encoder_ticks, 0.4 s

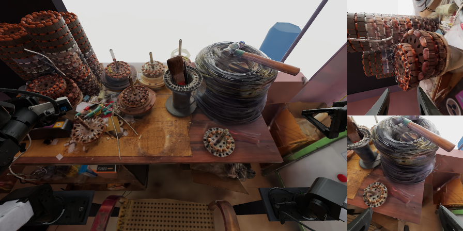R joints 37 35 63 -65 19 14, 175 -337 288, 79 19 -58, 23 -97 0, 91. L joints 9 43 21 5 -4 87, 302 462 193, 93 23 -28, -26 -9 -96, 37. Camera -26 24 549, 59 -1 -81, -1 -100 1
2464,2451,2762,1303,2264,2206,91,2152,2536,2289,2104,2000,3043,37

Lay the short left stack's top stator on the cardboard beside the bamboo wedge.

2464,2451,2762,1303,2264,2206,92,2496,2632,2278,2209,2545,3191,60
